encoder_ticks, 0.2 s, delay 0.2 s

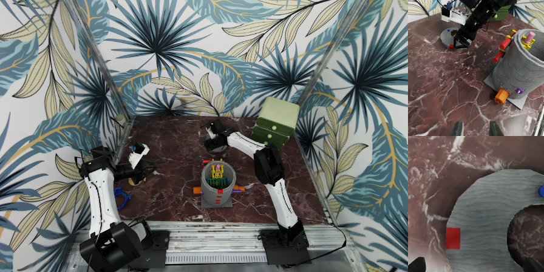R joints 31 137 112 -36 2 3, 498 -10 41, 42 22 -88, 46 -89 0, 88. L joints 28 67 63 -77 60 69, 238 265 252, 45 -74 -50, -78 -60 20, 22. Camera -99 68 890, 61 -2 -79, -1 -100 2
2406,3606,3323,1642,2075,2087,88,2372,2812,2763,1171,2730,2828,22

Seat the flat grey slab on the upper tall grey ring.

2405,3635,3357,1653,2079,2092,89,2372,2812,2763,1171,2730,2828,22
